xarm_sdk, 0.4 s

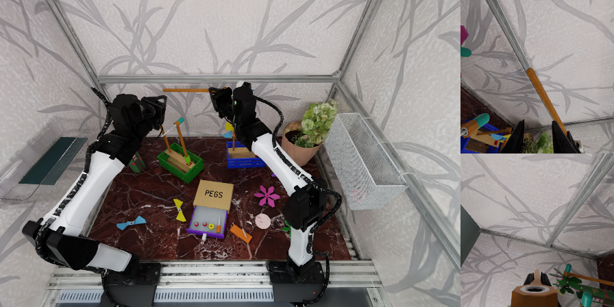R 494 3 483, 81 58 8, 19 -13 -97, 8. L 443 171 474, 97 -20 -11, 3 -35 94, 26. Camera -134 -61 878, 65 0 -76, -1 -100 0
right.set_servo_cartesian([493.6, 2.7, 482.7, -85.4, -12.4, -55.6])
right.set_gripper_position(78)
left.set_servo_cartesian([443.2, 170.9, 474.2, 96.7, -19.6, 76.0])
left.set_gripper_position(242)

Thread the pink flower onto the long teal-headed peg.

right.set_servo_cartesian([523.7, -14.4, 451.5, -94.1, -21.4, -56.4])
right.set_gripper_position(0)
left.set_servo_cartesian([458.2, 126.1, 433.8, 99.4, -27.1, 68.0])
left.set_gripper_position(251)
